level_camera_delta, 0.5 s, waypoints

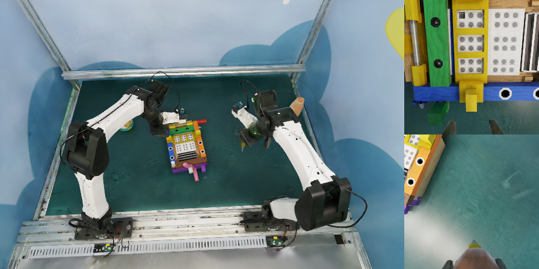R 160 757 474, -26 91 34, 79 0 61, 33. L -147 826 535, 25 97 6, 22 0 -97, 27. Camera 946, 0 84 54, 100 0 0

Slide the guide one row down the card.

R500500500500500500489 L504540502500500500501
